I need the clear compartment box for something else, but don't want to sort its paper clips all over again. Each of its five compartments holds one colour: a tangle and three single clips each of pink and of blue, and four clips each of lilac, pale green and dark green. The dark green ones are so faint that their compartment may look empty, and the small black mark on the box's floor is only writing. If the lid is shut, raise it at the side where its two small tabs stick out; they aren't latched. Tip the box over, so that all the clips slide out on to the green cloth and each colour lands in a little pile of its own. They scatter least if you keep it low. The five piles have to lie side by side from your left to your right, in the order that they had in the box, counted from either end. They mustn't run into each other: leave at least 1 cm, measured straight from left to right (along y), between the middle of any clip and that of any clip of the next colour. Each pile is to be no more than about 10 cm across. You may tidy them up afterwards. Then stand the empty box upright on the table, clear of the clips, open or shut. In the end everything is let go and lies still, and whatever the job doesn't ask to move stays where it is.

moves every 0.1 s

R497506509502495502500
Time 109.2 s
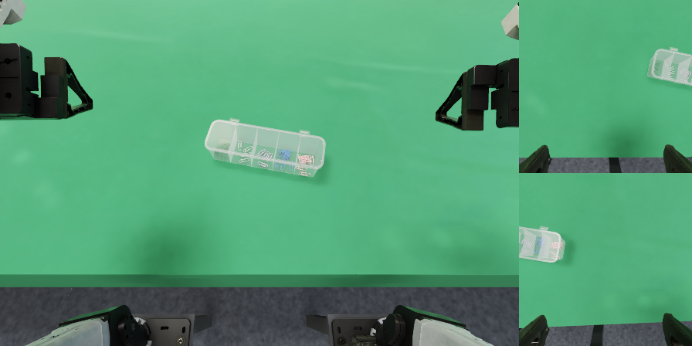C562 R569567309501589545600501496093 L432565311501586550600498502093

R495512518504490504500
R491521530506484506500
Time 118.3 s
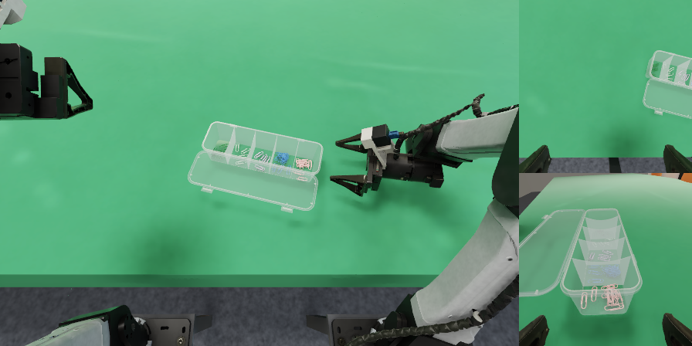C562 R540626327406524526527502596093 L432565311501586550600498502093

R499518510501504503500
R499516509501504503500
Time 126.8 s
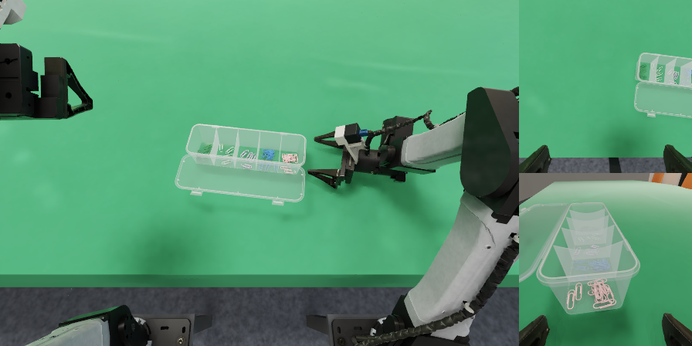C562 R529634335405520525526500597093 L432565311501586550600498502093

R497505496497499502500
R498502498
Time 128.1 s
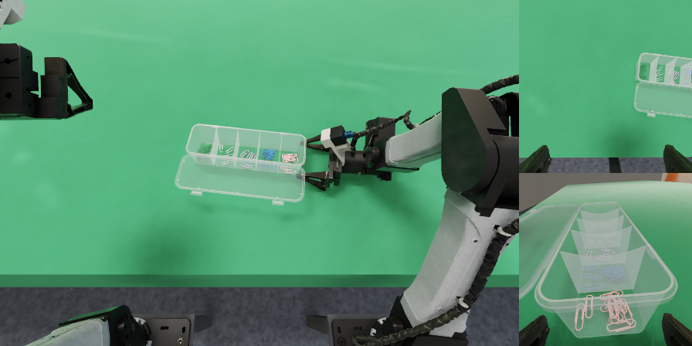C562 R521636333403518516517504598093 L432565311501586550600498502093

R482499506500495499500
R481498507501495499500
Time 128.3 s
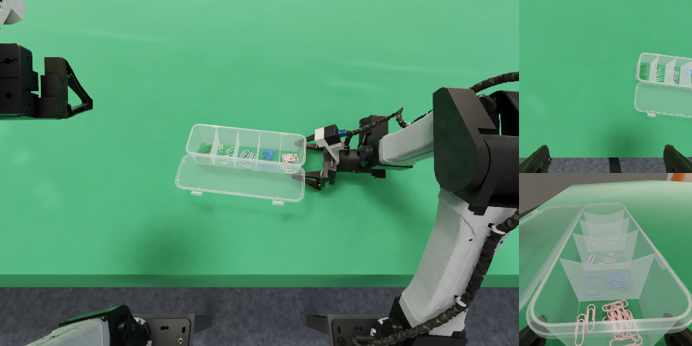C562 R518636334403518513514503599093 L432565311501586550600498502093

R488498507
R495500504
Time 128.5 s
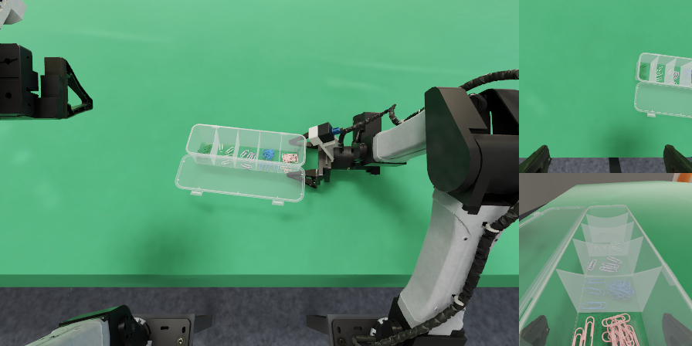C562 R515635334402518511511503599093 L432565311501586550600498502093

R501500504500501499477
R502500505501502499477
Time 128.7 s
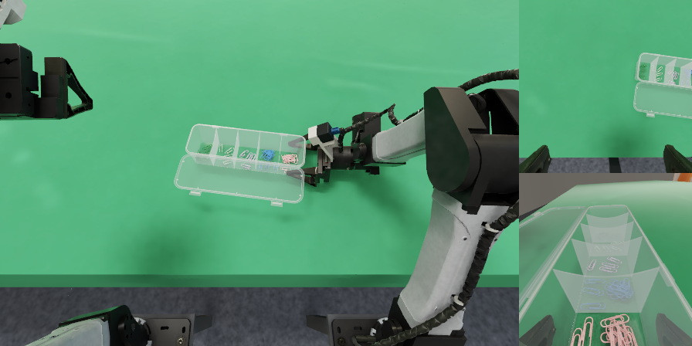C562 R515635334402518511511504599082 L432565311501586550600498502093

R502500504501501499487
R502500504501501499489
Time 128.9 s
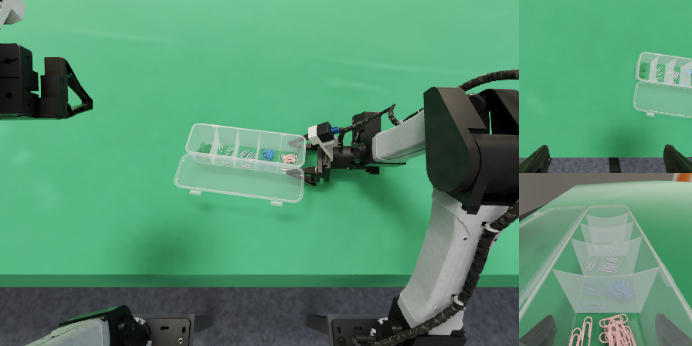C562 R515635334402518511512504599081 L432565311501586550600498502093

R502500503501501499490
R502500503501501499490
R504488503500501495490
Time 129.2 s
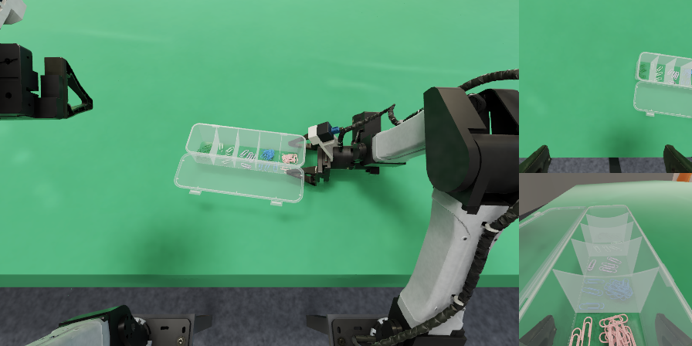C562 R515635334402518511512504599081 L432565311501586550600498502093

R505477502500501491490
R506460501499501485490
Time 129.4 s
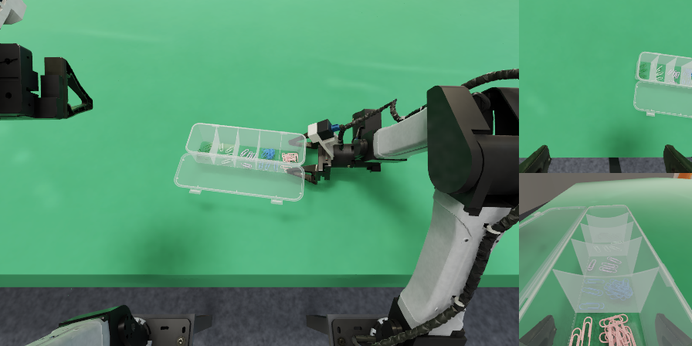C562 R515633335403522511512505599081 L432565311501586550600498502093

R506447500499501480490
R506443498498500477490
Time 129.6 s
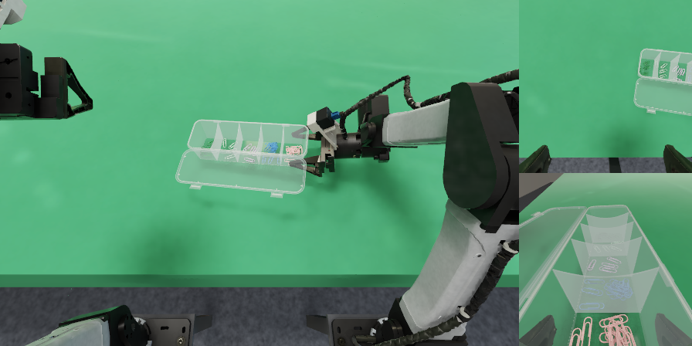C562 R517626337406532512514503599081 L432565311501586550600498502093

R504445495497499477490
R501451490495499477490
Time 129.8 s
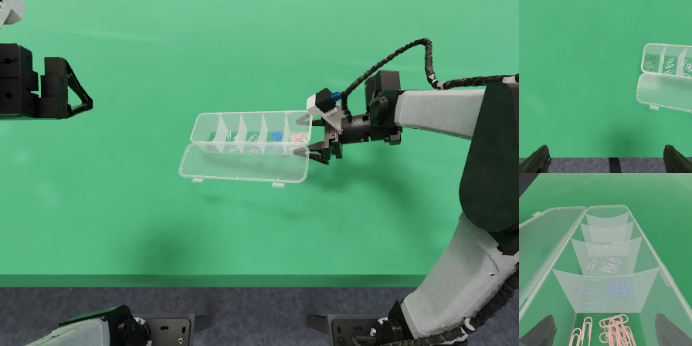C562 R518618338411543513515501599081 L432565311501586550600498502093

R498455486493498476490
R498468486494498483490
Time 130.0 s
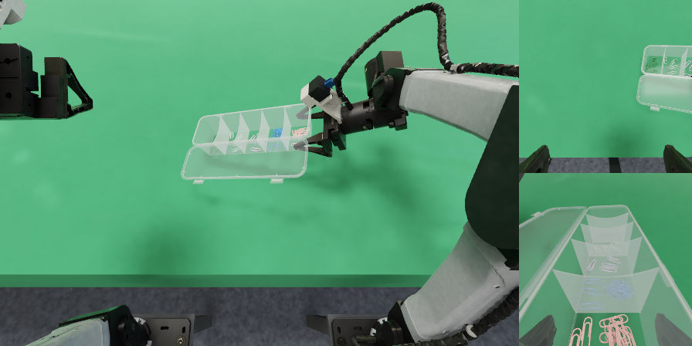C562 R517613338416554511514502599081 L432565311501586550600498502093

R500477488497499490490
R501487488498499496490
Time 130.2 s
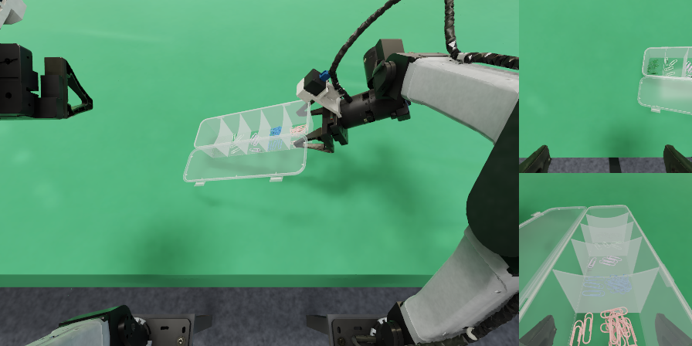C562 R517611337419558510514503599081 L432565311501586550600498502093

R500489490
R500488493
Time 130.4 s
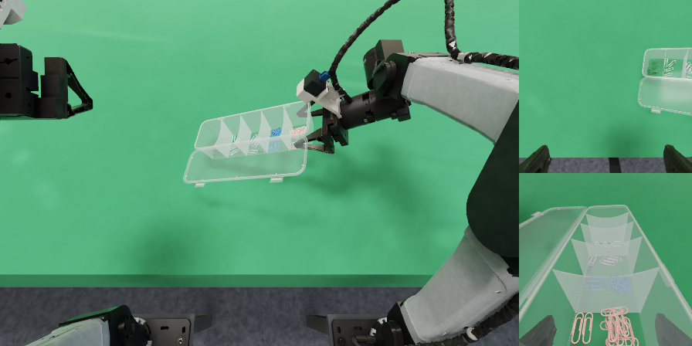C562 R517611337419559509514504599081 L432565311501586550600498502093

R500488493
R499489495
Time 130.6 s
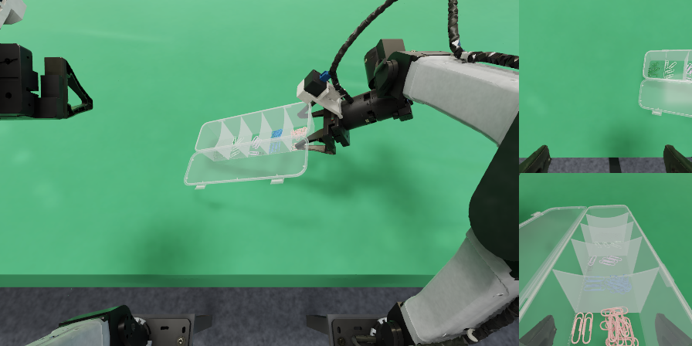C562 R518610335420560508514505599081 L432565311501586550600498502093

R499490498
R498493500
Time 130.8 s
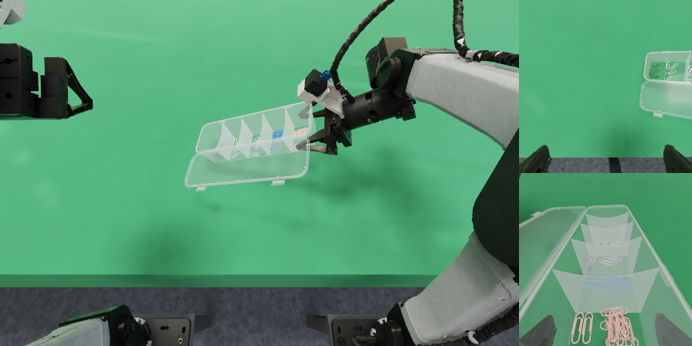C562 R518609334421560508514505599081 L432565311501586550600498502093

R497495501
R497496502
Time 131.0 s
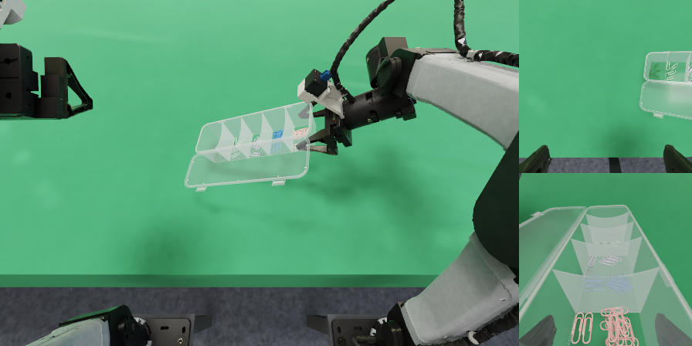C562 R518609334421560508513504599081 L432565311501586550600498502093

R498496502
R498496502
R498496502
R498497502
R498497502
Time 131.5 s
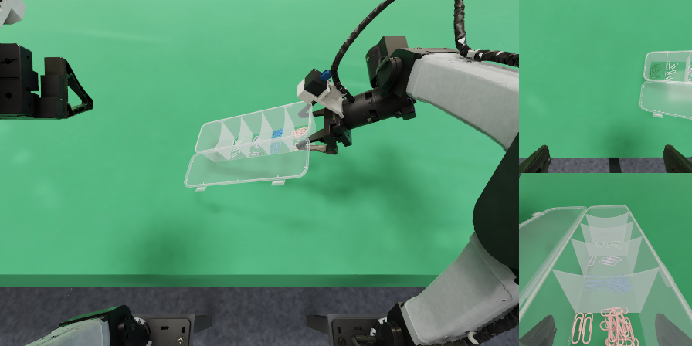C562 R518609335421560509513503599081 L432565311501586550600498502093

R498497501
R499498500
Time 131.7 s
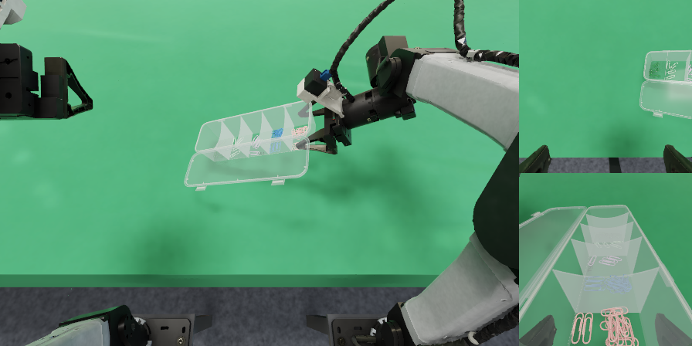C562 R518609335421560509513503599081 L432565311501586550600498502093

R499498500
R499498500
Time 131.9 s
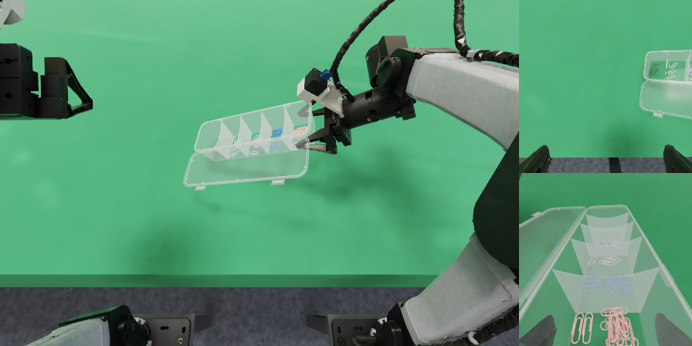C562 R517609335420560509513503599081 L432565311501586550600498502093

hold
hold
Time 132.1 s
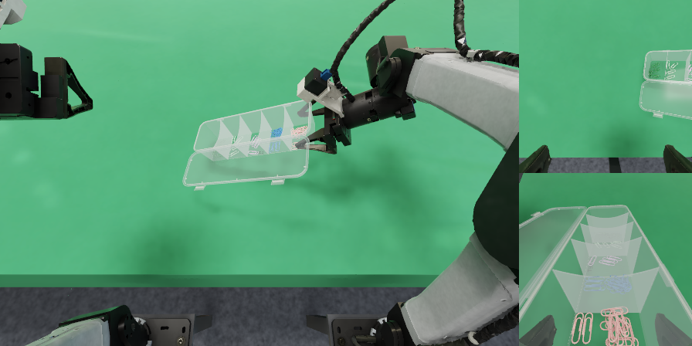C562 R517609335420559509513503599081 L432565311501586550600498502093

hold
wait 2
R499502499497502504490
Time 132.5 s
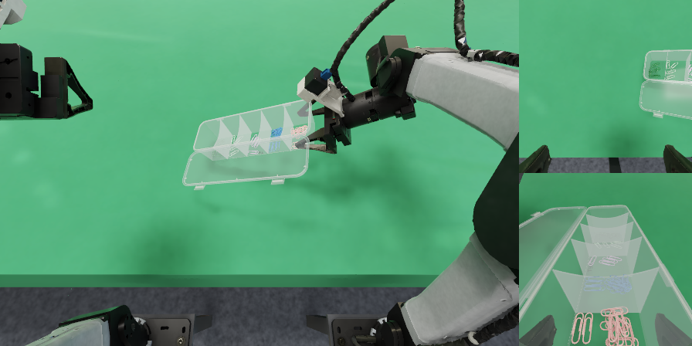C562 R517608335420559509513503599081 L432565311501586550600498502093

R498504498493504507490
R495508495487506510490
